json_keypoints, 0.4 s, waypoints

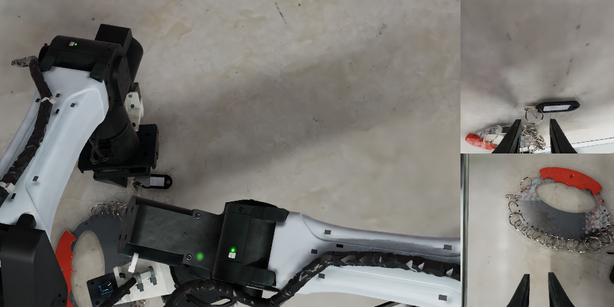R 182 86 86, 0 46 -89, 100 0 0, 20. L 331 95 28, -33 1 -94, -28 -96 8, 30. Camera 142 7 773, 23 -7 -97, -32 -95 -1
{"right": {"points": [182.7, 30.9, 192.4, 161.9, 85.7, 85.7, 202.3, 85.8, 85.6]}, "left": {"points": [370.8, 93.4, 141.2, 324.2, 71.0, 30.0, 338.1, 119.2, 25.8]}}

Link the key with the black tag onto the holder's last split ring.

{"right": {"points": [182.7, 30.9, 192.4, 161.8, 85.6, 85.7, 202.4, 85.7, 85.5]}, "left": {"points": [373.1, 93.9, 134.1, 326.6, 72.1, 22.8, 340.6, 120.1, 18.8]}}
